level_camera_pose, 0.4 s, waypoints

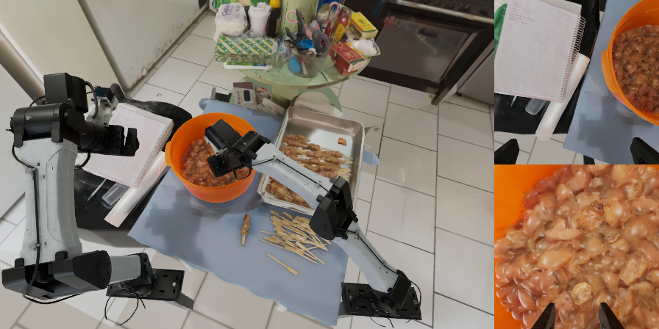R -88 743 458, -39 87 31, 82 17 55, 38. L -322 546 404, 0 88 48, 100 3 -6, 95. Camera 853, 1 85 53, 100 -1 0
R478686365461587531582517555038 L419637351500588548600503494095

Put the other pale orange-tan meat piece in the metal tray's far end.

R477698366463588530582516555039
